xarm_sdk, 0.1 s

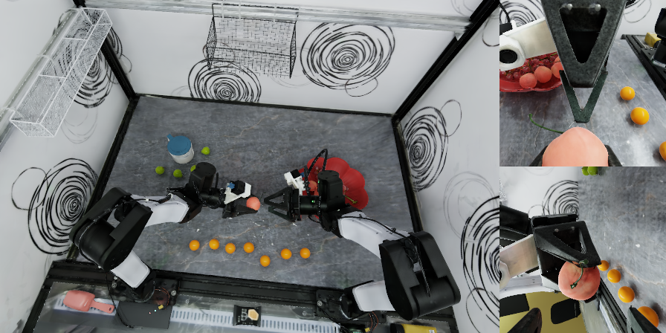R 248 -51 139, 1 96 -27, -2 -27 -96, 65. L 250 5 122, 0 -96 -27, -100 0 1, 39. Camera -38 4 896, 48 3 -88, 9 -100 2
right.set_servo_cartesian([247.9, -50.6, 138.9, -105.4, 1.0, -0.7])
right.set_gripper_position(608)
left.set_servo_cartesian([250.0, 4.6, 122.3, 176.9, -74.5, -87.0])
left.set_gripper_position(368)

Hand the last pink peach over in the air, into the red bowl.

right.set_servo_cartesian([248.2, -17.2, 134.0, -105.8, 1.5, -0.9])
right.set_gripper_position(610)
left.set_servo_cartesian([249.9, 4.7, 122.3, 176.9, -74.5, -87.0])
left.set_gripper_position(207)
